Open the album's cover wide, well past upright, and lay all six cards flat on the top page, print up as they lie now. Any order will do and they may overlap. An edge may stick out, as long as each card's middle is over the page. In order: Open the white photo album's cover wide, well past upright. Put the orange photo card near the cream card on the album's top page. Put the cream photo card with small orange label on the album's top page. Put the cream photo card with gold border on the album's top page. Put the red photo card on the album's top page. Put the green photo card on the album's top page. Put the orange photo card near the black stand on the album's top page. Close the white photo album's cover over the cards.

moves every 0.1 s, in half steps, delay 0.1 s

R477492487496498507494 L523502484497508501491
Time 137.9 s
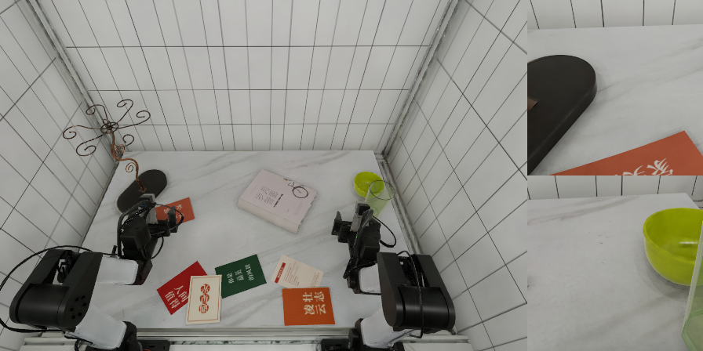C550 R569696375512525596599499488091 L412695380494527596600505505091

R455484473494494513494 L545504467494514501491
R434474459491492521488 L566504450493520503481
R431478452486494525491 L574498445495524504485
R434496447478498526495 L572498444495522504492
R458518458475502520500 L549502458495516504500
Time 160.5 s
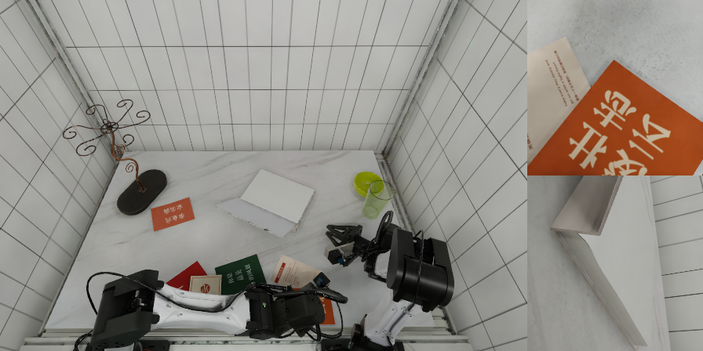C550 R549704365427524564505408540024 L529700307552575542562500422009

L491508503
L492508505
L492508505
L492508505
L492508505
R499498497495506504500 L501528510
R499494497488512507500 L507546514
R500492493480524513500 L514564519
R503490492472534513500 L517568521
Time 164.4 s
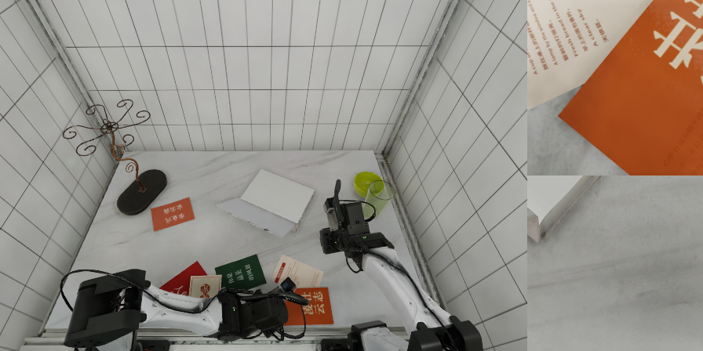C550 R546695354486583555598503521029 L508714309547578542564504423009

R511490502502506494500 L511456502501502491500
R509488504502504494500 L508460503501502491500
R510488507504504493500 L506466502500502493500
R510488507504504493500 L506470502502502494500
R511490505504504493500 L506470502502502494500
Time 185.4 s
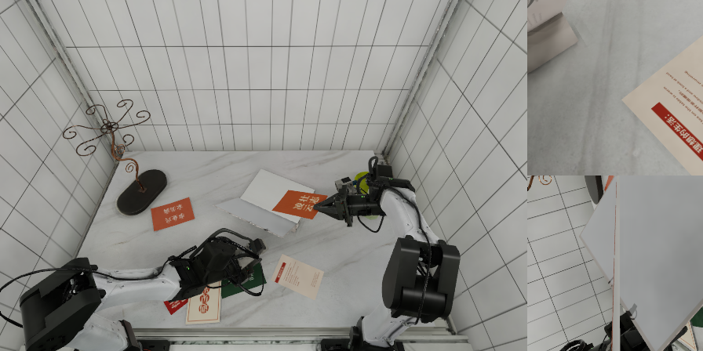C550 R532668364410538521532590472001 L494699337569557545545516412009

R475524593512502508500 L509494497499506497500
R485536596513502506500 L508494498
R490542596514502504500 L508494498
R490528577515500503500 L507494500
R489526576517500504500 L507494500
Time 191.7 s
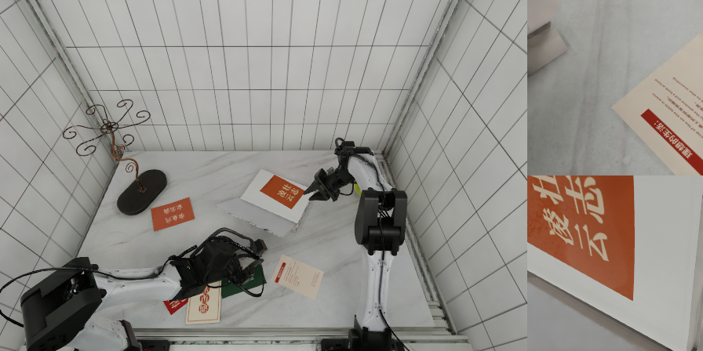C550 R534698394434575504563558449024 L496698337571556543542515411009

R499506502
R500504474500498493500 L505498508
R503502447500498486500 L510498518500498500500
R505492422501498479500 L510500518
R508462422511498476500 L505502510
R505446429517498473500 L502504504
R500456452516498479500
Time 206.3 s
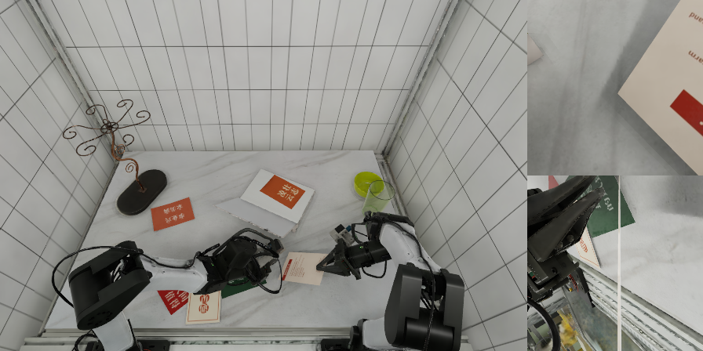C550 R533688326417556495556579476001 L506707340569559542543514411009

R493480507504502512500 L500466507506500494500
R493480507505502510500 L500466507506500494500
R493480507505504510500 L500466507506500494500
R493480507505504510500 L500466507506500494500
R493480507504504512500 L500466507506500494500
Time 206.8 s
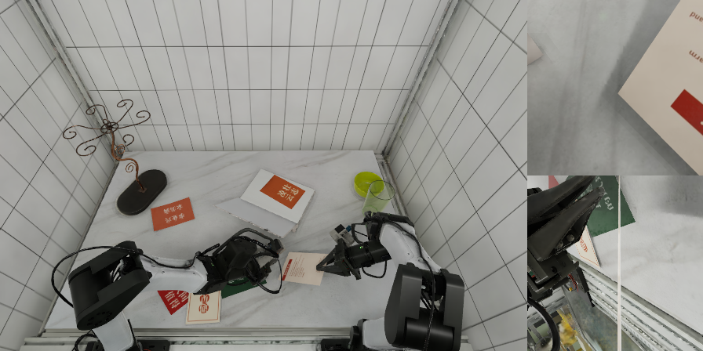C550 R533688326417556495556580476001 L506707340569559542543514411009

R492480509504504512500 L500468507506500494500
R493480507504504512500 L501480506
R493480507504504512500 L501492503
R492480509504504512500
R492480509504504512500
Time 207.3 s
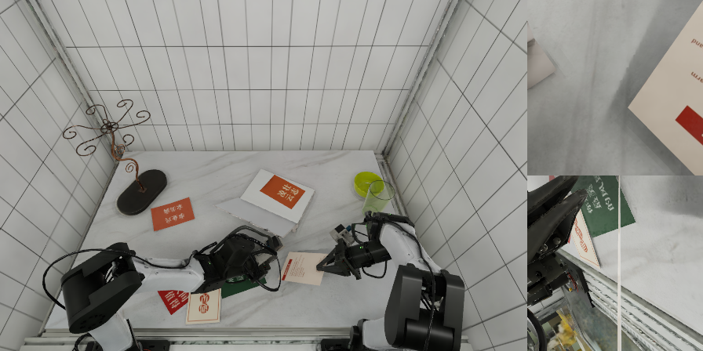C550 R533688326417556496556580476001 L506703341570557543543515411009

R492480509504504512500
R493480507504504512500
R493480507504504512500
R493482507503502509500
R494484506503502509500
R494484506503502509500
R515478524506508509500 L483498494492498505500
R536474540507514507500 L464498489485496509500
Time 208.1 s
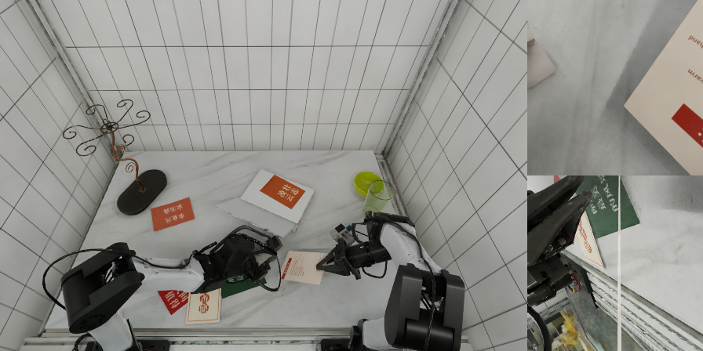C550 R533687326417555497554580476001 L506703341570557543543515411009

R554468557510520507500 L447498482477494514500
R559470560508520505500 L438500478470492516500
R558472557507520507500 L432512472465492520500
R540478541506514506500 L448520473469492518500
R524468544505516508500 L439524470464492519500
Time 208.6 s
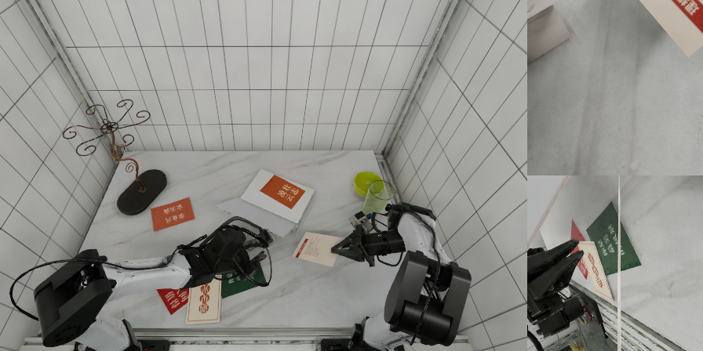C550 R545683338418555512551582473001 L497699340565565539545509411009

R510456554506518509500 L426522464459490523500
R506456557505520510500 L430518469463490521500
R485458564506520513500 L429512463461490515500
R461462570506518516500 L425516458458490513500
R452460574509516515500 L422518459458490513500
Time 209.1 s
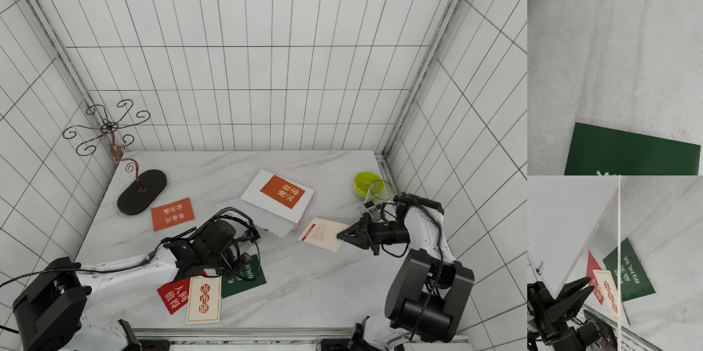C550 R547678346419555521547582469001 L485699337556577530550497413009

R457472584512514518500 L420516455458488506500
R465488594512514518500 L420516450458490502500
R465504601511512517500 L417516448456488498500
R474508581509510515500 L437524450463492502500
R476518580507508514500 L441528447462494499500
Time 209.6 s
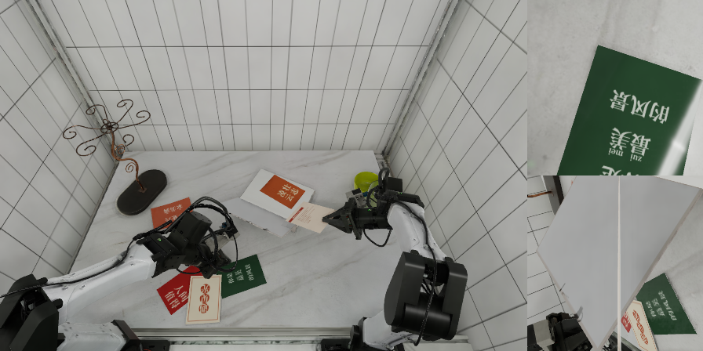C550 R539676359418550528541585469001 L470697335555581521558482421009

R475520582507508514500 L438528445461494498500
R468526594509506515500 L425524444458490494500
R473520575510504514500 L442520450464494496500
R473520578510504514500 L449518446467496493500
R471518581513504513500 L448520445467494488500
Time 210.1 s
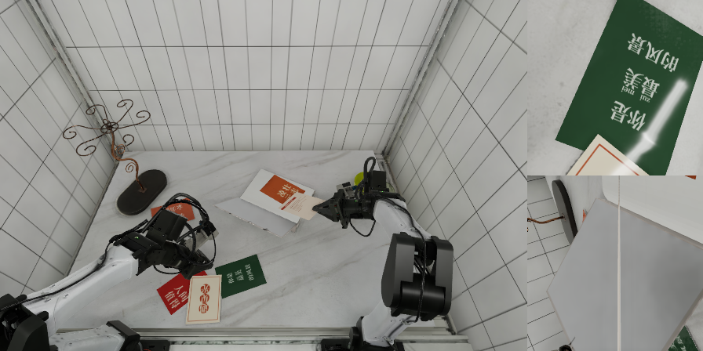C550 R535682372417546532536587467001 L459697331557581513563467430009

R464524591513504513500 L439520444467490485500
R471516577511502512500 L456516447470494488500
R475510582515504510500 L461514446472496484500
R474506591518504509500 L459514445472494481500
R468510601520504510500 L448514445469490478500
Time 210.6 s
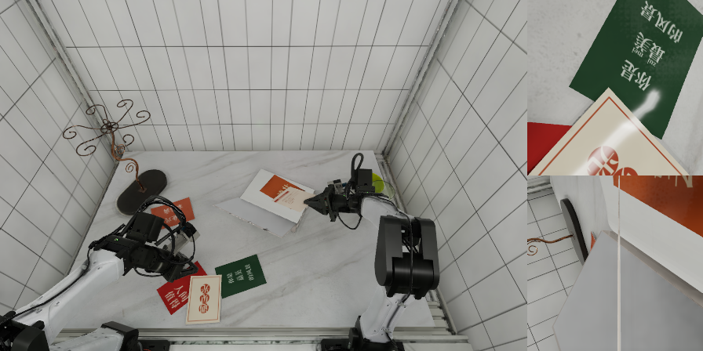C550 R530689383416542534530589465001 L448697328562577510567454441009

R474510581516504508500 L467510448474496481500
R477518576516504508500 L467508445472496477500
R478524578519504508500 L460506441470492473500
R478524574522504507500 L459508445468490472500
R479536558520504506500 L476508441470496473500
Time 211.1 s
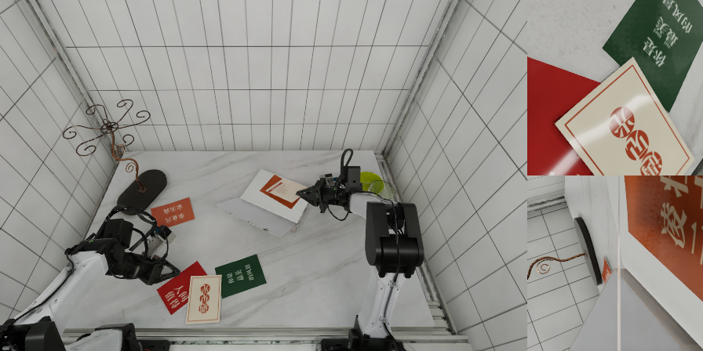C550 R525696396415536537524591466001 L435697326569572513568443454009

R482540546522502507500 L490504441474502474500
R488536537520502506514 L501500451478502479500
R490538527515500503505 L510498459482504484500
R492526516504500493505 L520498465485506486500
R492520512495500485500 L521498468485504486500
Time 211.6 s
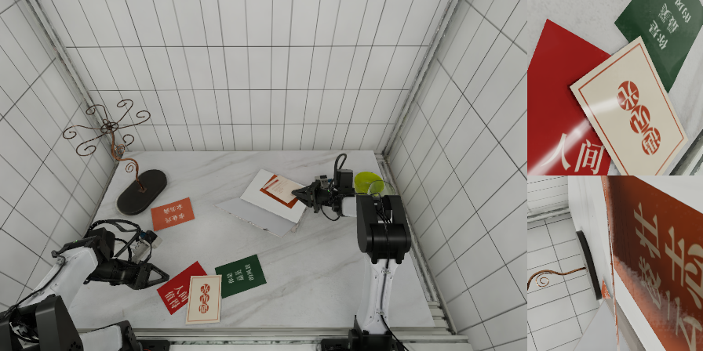C550 R522704401414533540521593469006 L430697323573567512566436460009

R496516509483498475513 L519500472484502487500
R498514506476498468510 L519500472484502487500
R512514489469498463511 L517500470483502489500
R524522468463498462506 L517500470483502489500
R534514451460498462506 L517500470483500489500
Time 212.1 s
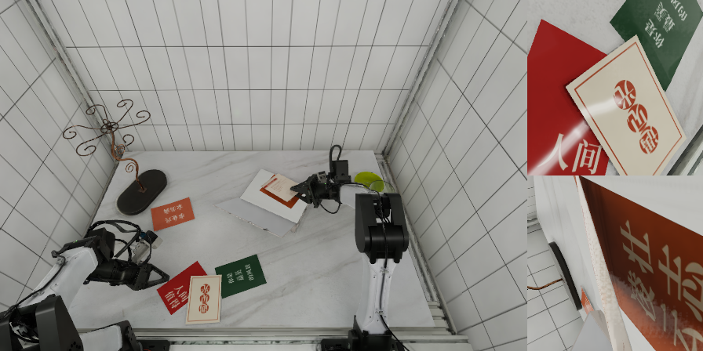C550 R522704403420549534534584458020 L430697322573567511565436459009

R537500447465496465500 L517500473483500489500
R535486454474496471500 L517500473483500489500
R525482466484496480500 L517500473483500489500
R519474474491496485500 L517500473483500489500
R517472485496496488500 L517500473483500489500
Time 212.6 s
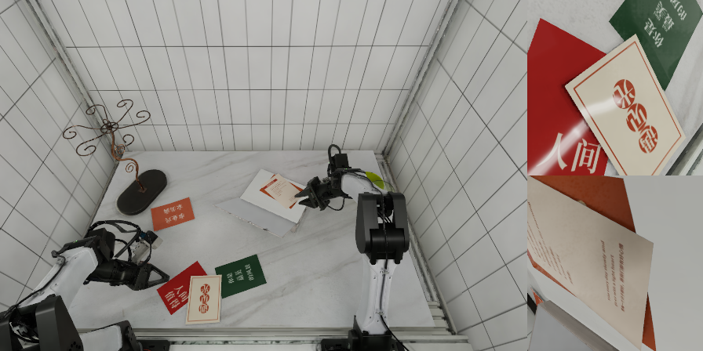C550 R527705395430568520547566441025 L430697322574567511565436459009

R517468492499496487500 L515502474485500490500
R515464495502498489500 L510502480487500491500
R516464498502498489500 L507502490492500495500
R514466497503498492500 L503500495495500497500
R513470502504498493500 L503500495
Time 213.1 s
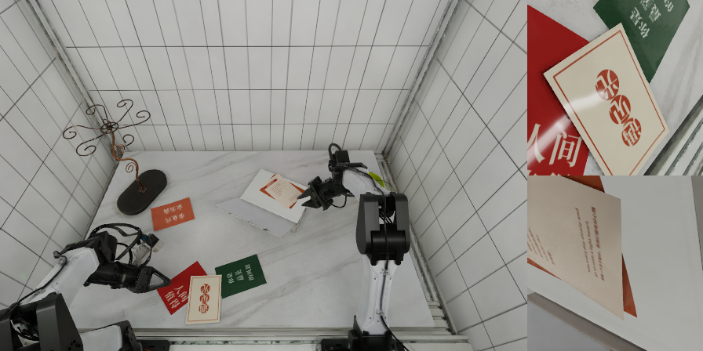C550 R529702392434573514551559437025 L432697320576564507562431463009

R512474500506498494500 L502500497
R512474503506498494500 L502500497
R509474508508498495500 L502502497
R507474512509498497500 L502502497
R507478512511498498500 L502500497
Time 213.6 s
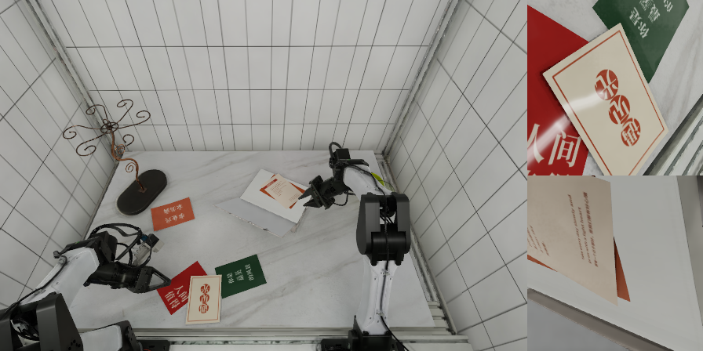C550 R529701391435575512553555436025 L432697320576564507562431463009

R507482512511498498500 L502502497
R507482512511498498500 L502502497
R507482512510498499500 L502502497
R505482510510498499500 L502500497
R506480513510498499500 L502500497
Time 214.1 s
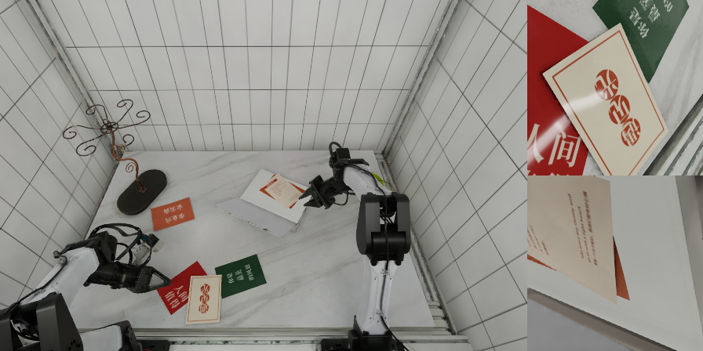C550 R530701390436576512553555436025 L432697319576564507562431463009

R504480512513498499500 L502502497
R506480513513498499500 L502502497
R504482512510498499500 L502502497
R504482512510498499500 L502502497
R504482512510498499500 L502502497
R506482513512498500500
R506482513513498499500
R504482512513498499500
R504482512510498499500
R504482512510498499500
R504482512510498499500
R504482512510498499500
R504482512510498499500
R504484512510498499500
R503486509510498499500
R503486509510500499500
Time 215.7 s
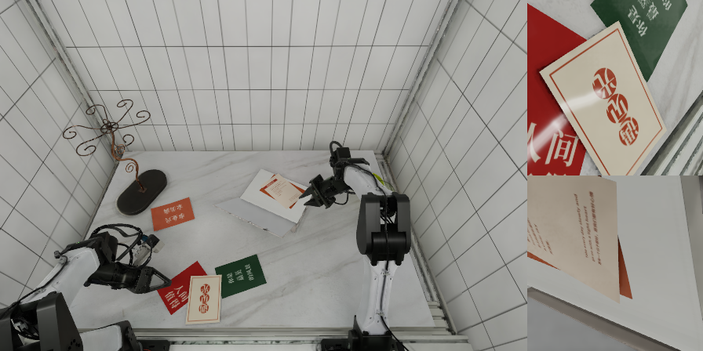C550 R530700391436576512554555436025 L432697319577564506561430463009

R503486509510500499500
R487472494510492495500 L494500498
R472458477512484489500 L489500498500496500500
R459446461511478483500 L489500498
R445440450512474482500 L491498499
R441438447510472480500 L493498500
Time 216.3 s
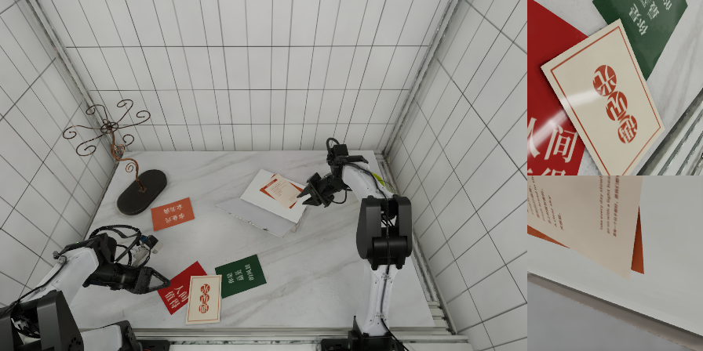C550 R526695387439578511560555442025 L432697319577564506561429466009

R463456462508480484500 L494500501
R468458465508480484500 L494500501
R467460459508480481500 L493500503
R458450451509476479500 L493500503
R462454459509478482500 L494500501
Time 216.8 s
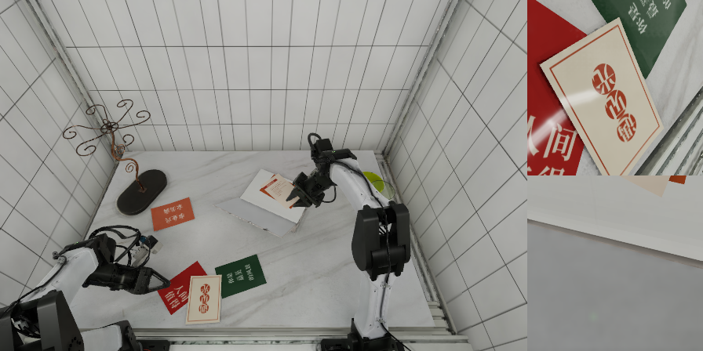C550 R517686378446584505573550453025 L432697318577563506561429466009

R462456456509478482500 L496500502
R464464453508480481500 L496500502
R455464444507476478500 L496500502
R463470454506480483500 L494500501
R463474454508480484505 L496500502
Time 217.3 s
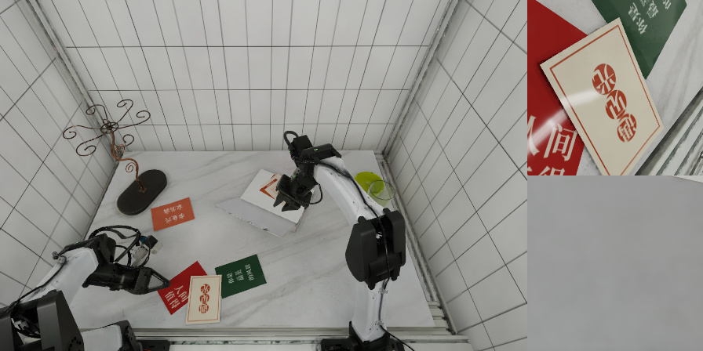C550 R506679368454589500584543467025 L432697318577563506561429466009

R463480450509482482505 L496500502
R456482443510478480500 L496500502
R461480453510482485500 L496500502
R460480455510484485500 L496500502
R460484455509486482500 L496500502
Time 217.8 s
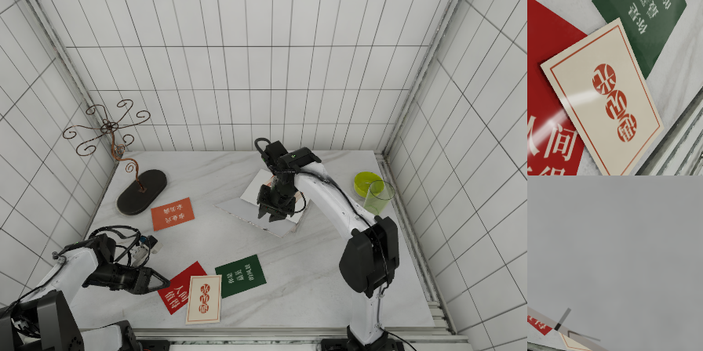C550 R496676357463593496592535483029 L432697318577563507561429465009

R454484446510482480500 L496500502
R462488456508486484500
R463504457505488484500
R463520457505492484500
R455530452505490482500
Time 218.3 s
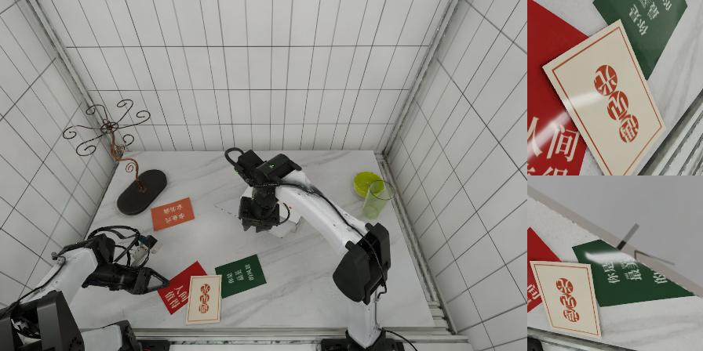C550 R487673346472596496596528497029 L431697319577563507561430464009

R462528463504494486500
R462542466503496488500
R463556469502498487500
R453566462503496485500
R455556471504496491500
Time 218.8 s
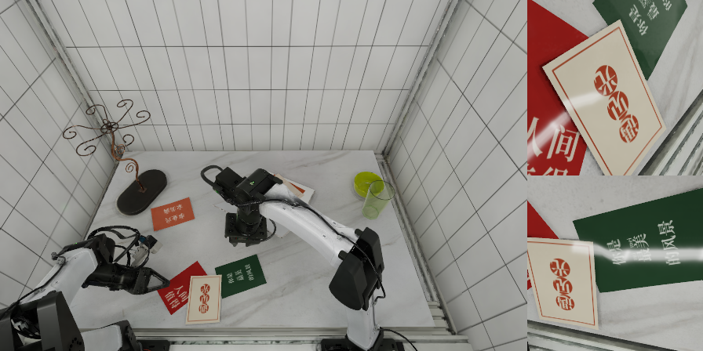C550 R480676336479598496598522505029 L431697319577563507561430464009

R450560470504496491500
R455562473505498489500
R454564472505498489500
R456562472505498489500
R468550484504500491500
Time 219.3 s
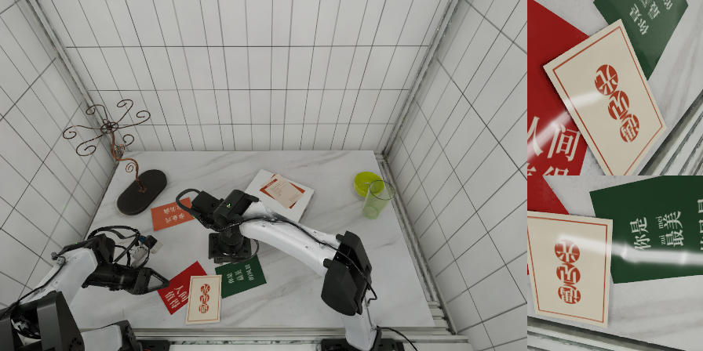C550 R471683326483598496598517512029 L431697319577564507562430464009

R474544493504502493500
R477542495504502493500
R478540493504502493500
R479542491503500492500
R483540494503500492500
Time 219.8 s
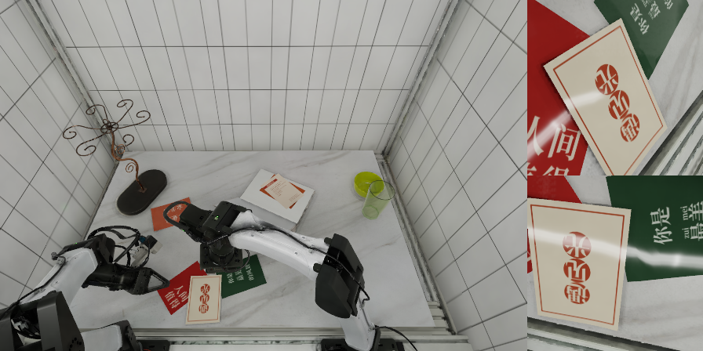C550 R467687323485599497598515514029 L431697319577564507562430464009

R484538495503502492500
R484536495504502493500
R485534497503502495500
R486532500503500495500
R489532502502502494500
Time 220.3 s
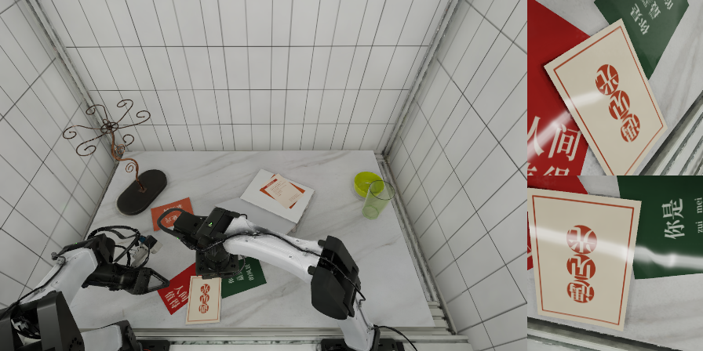C550 R465689320486599497598514515029 L431697319577564507562430464009

R492532502502502494500
R492528502503502495500
R491526503
R492524505
R494524506
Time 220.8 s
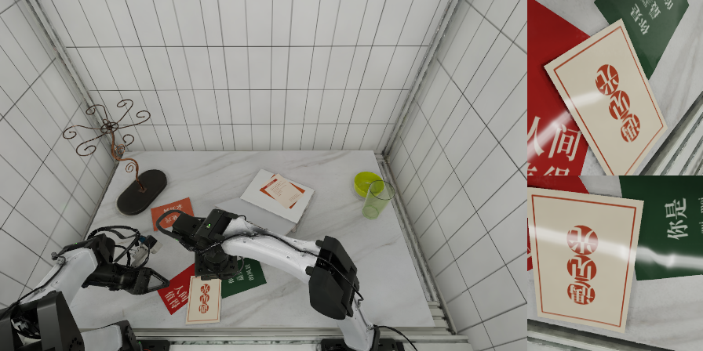C550 R465689320487599497598514515029 L431697319577564507562430464009

R495526504
R495526504
R495526504
R495526504502502494500
R495526504502502494500
R496524502
R496518502
R496514502
R496514502
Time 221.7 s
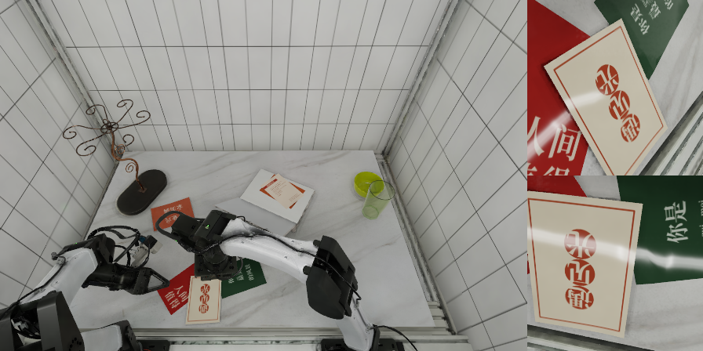C550 R465691320488599497598513514029 L431697319577564507562430464009

R496514502
R496514502
R496514502
R496514502
R496510502
R496504502
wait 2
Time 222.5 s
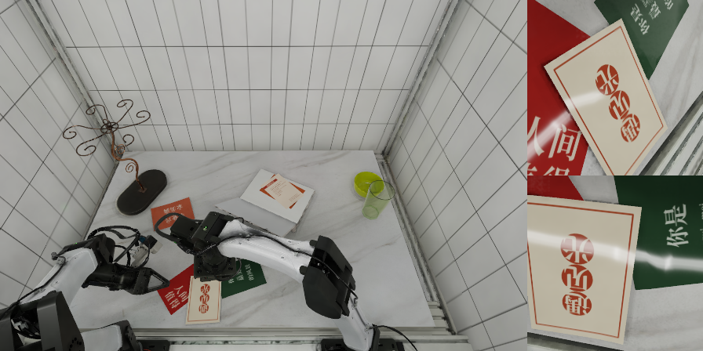C550 R464693321489599498598511514029 L431697319577564507562430464009

R497524501 L511518502
R496546502 L523538505
R497574501 L534560506
R494586501 L542572506
R490578505 L536564514
R484572506502502504500 L527558517501494496500
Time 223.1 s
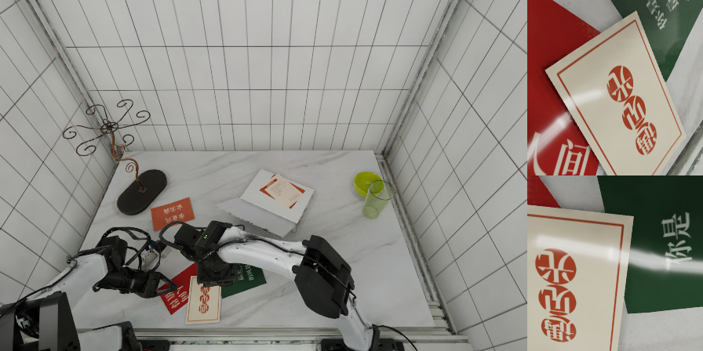C550 R465703320491600497599509514029 L435706318575566505563431464009

R484566506503502507500 L521554519502494494500
R488556504503502507500 L516546513502496494500
R492546505 L512538508502498494500
R492532505 L509528504503498495500
R492526505 L510526499
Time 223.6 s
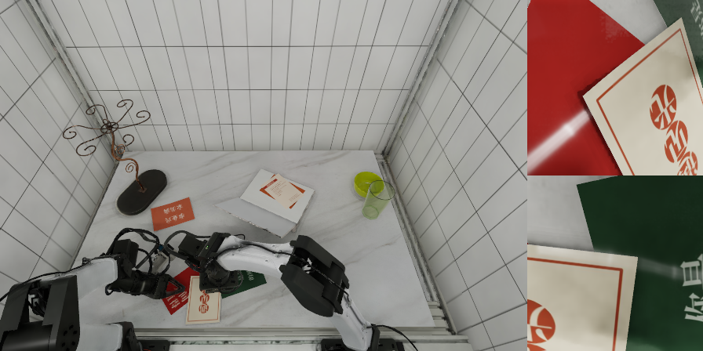C550 R464715321490599498599510513029 L437715321575566508564432465009

R499526502500500500500 L505530492498502499500
R506528499 L500534486495502504500
R511528498499500494500 L496538481493502510500
R515524495497500493500 L491542477494504517500
R515524495497500493500 L499538476492504516500
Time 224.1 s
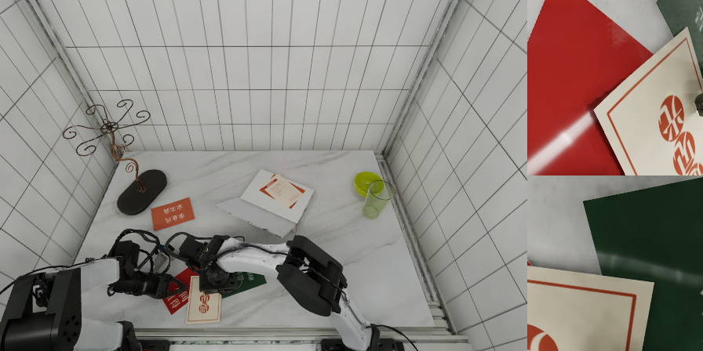C550 R463718321488599498598512513029 L438716322577564509562430466008

R515524495497500493500 L507536474493504514500
R515524495497500493500 L517534473492504512500
R515522495497500493500 L522530474492502509500
R515522495497500493500 L521530475490500508500
R515522495497500493500 L516528475488498507500
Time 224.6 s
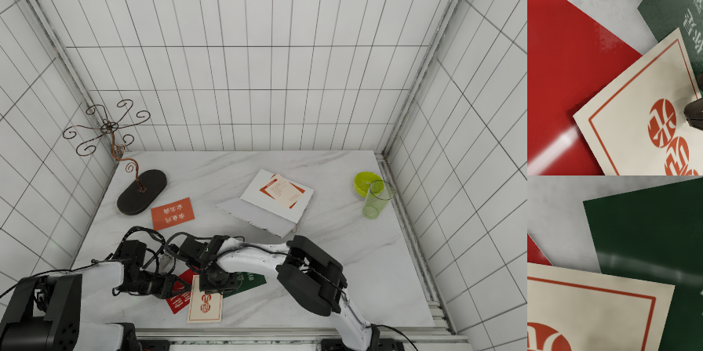C550 R463718321488599498598512513029 L442716322577563508561430463008

R505520496499500497500 L508528477487498508500
R498518496499500502500 L504530476489500510500
R493518496 L502530475490500508500
R488516497 L499530476492502509500
R482514495498498506500 L498530475492502509500
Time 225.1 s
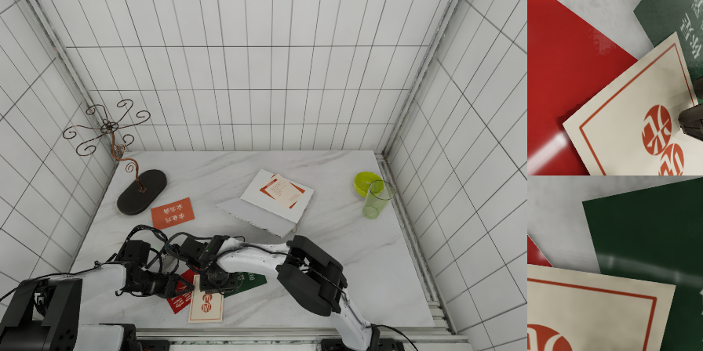C550 R463718321489599499599511513029 L444716322577563509562429465008

R474512495499498509500 L498530475493504510500
R469512496500498512500 L499530476493504510500
R466510497500498512500 L499530473493504510500
R466510497498498513500 L498530475493504510500
R463510498498496513500 L498530475493504510500
R463510498498496513500 L498530475492504509500
R463510498498496513500 L498530475492504509500
R463510498498496513500 L499530473492504509500
R463510498500496514500 L499530473492504509500
R465510499501496513500 L498530475492504509500
R465510499501496513500 L498530475492504509500
R463510498498496513500 L499530473492504509500
R463510498498496513500 L499530473492504509500
R456496498499498516500 L498530475492504509500
R450484501502498518500 L498530475492504509500
R443472503510500521500 L498530475492504509500
R437460505521500523500 L498530475492504509500
R436458506535504527500 L499530473492504509500
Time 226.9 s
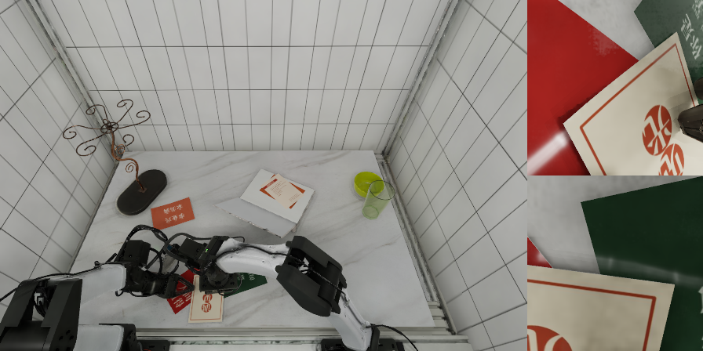C550 R463718321491600501599509512030 L444716322577563509562429466008

R436454506544508531500 L498530475492504509500
R438450507546516539500 L498530475492504509500
R438446507543522547500 L498530475492504509500
R439442506533522555500 L498530475492504509500
R442438505525518561500 L498530475492504509500
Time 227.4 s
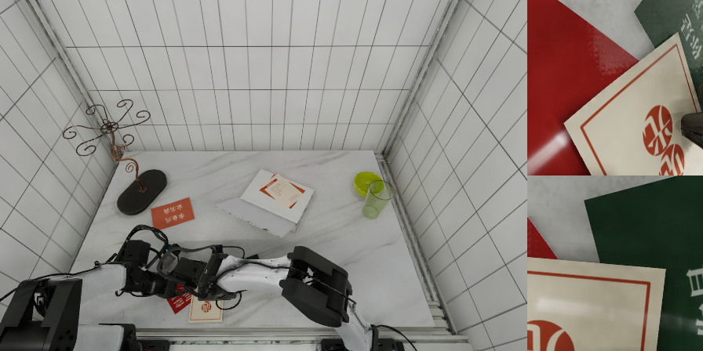C550 R463718321489596526599509508030 L444716322577563509562429466008

R445436504514512566500 L498530477493502510500
R447432504507504569500 L497530479493502510500
R448430502505500570500 L495530482493502510500
R448426502502498570500 L492530483493502510500
R448424507500498574500 L491530485493502510500
